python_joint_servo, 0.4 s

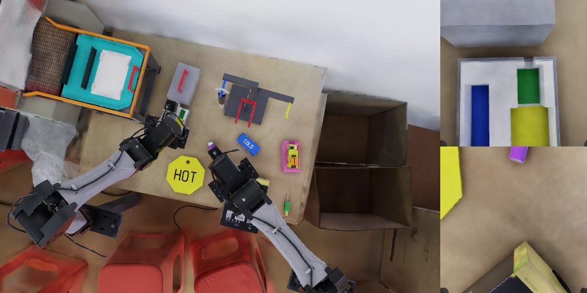R joints 56 123 108 -62 1 4, 265 -11 100, 13 17 -98, 78 -63 -1, 87. L joints -32 104 58 -15 -13 -25, 373 216 39, 52 -5 -85, -7 -100 2, 91. Camera 290 26 1010, 6 2 -100, 28 -96 0
right.servo_j([0.977, 2.151, 1.887, -1.081, 0.024, 0.073])
right.gripper.move(0.087)
left.servo_j([-0.561, 1.811, 1.020, -0.263, -0.228, -0.441])
left.gripper.move(0.091)

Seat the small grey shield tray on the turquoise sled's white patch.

right.gripper.move(0.086)
left.servo_j([-0.544, 1.886, 1.055, -0.262, -0.223, -0.436])
left.gripper.move(0.092)
